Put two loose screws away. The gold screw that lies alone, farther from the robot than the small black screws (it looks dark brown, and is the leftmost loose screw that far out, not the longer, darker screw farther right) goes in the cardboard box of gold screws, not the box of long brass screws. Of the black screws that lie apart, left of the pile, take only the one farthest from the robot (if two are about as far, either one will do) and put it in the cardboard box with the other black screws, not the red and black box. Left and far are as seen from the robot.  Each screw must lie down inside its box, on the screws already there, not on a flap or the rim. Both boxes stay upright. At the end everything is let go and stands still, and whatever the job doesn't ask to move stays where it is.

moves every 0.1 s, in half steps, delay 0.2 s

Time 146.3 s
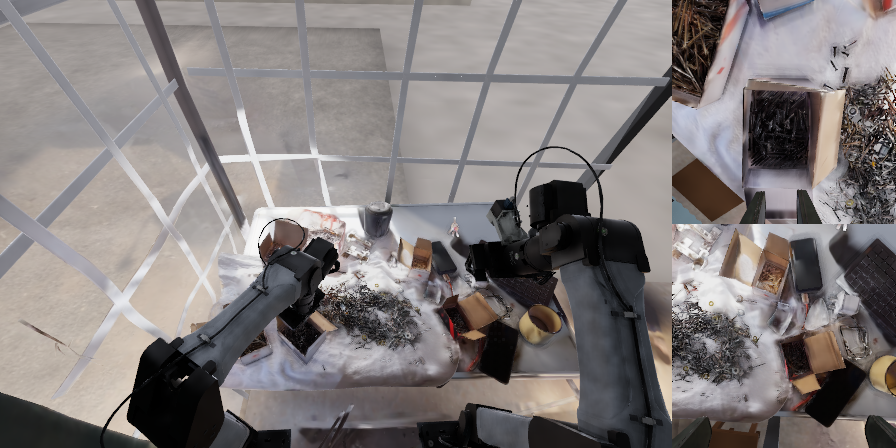C549 R580629336497591542600499508092 L476669326488599511563499578020

hold
hold
hold
hold
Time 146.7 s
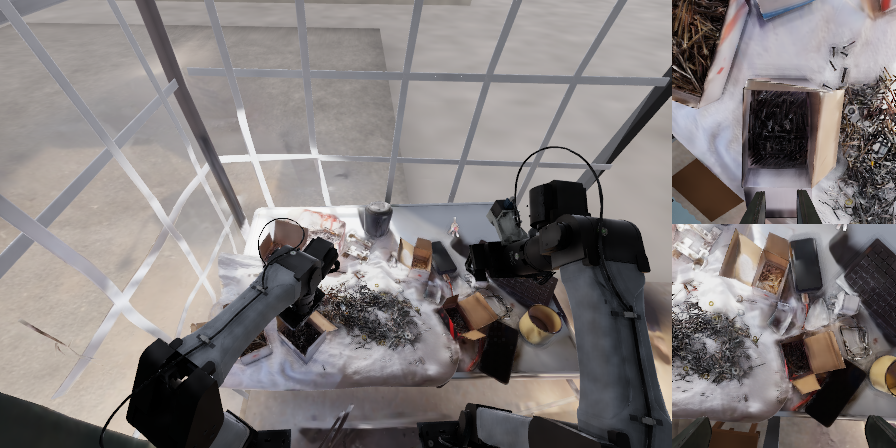C549 R580629336497591542600499508092 L476669326488599511563499578020

hold
hold
hold
hold
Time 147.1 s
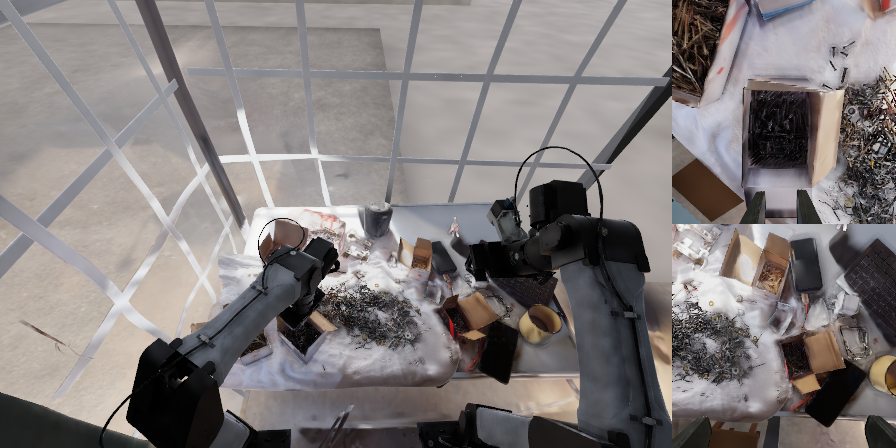C549 R580629336497591542600499508092 L476669326488599511563499578020

hold
hold
hold
hold
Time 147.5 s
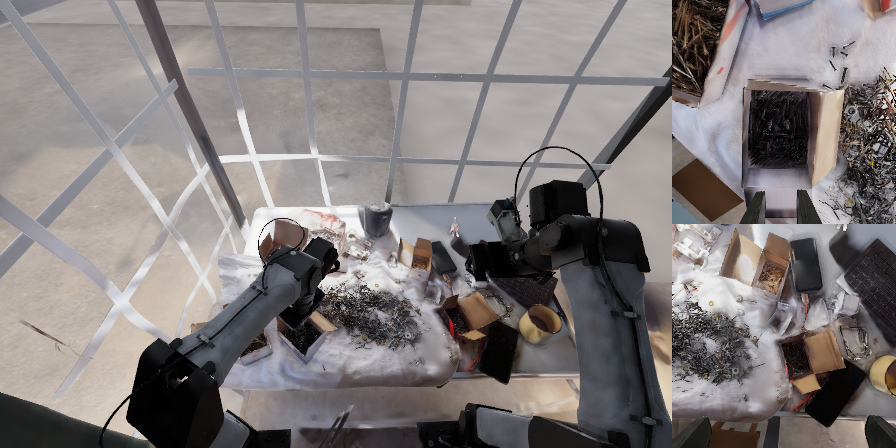C549 R580629336497591542600499508092 L476669326488599511563499578020

done
